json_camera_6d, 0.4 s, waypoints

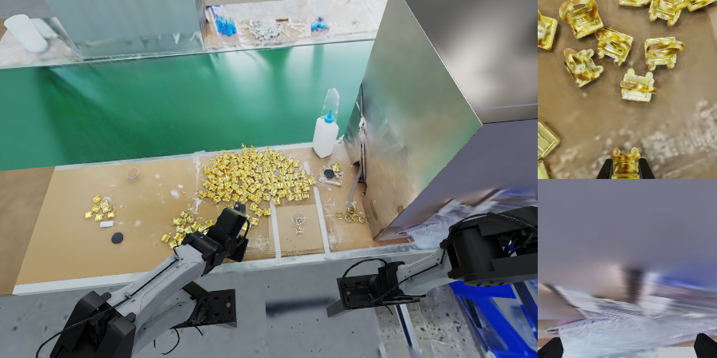R 568 84 651, -5 -45 89, 99 -11 0, 95. L -99 190 838, 15 14 98, 94 28 -18, 20. Camera 840, -2 -50 -87
{"right": {"position": [0.568, 0.084, 0.651], "rotation": [-0.094, -0.888, -0.450, 0.994, -0.107, 0.002], "gripper": 0.095}, "left": {"position": [-0.099, 0.190, 0.838], "rotation": [0.299, -0.950, 0.091, 0.943, 0.279, -0.182], "gripper": 0.020}}

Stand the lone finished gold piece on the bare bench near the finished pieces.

{"right": {"position": [0.568, 0.084, 0.650], "rotation": [-0.094, -0.888, -0.451, 0.994, -0.107, 0.003], "gripper": 0.095}, "left": {"position": [-0.098, 0.189, 0.838], "rotation": [0.297, -0.951, 0.086, 0.943, 0.278, -0.183], "gripper": 0.018}}
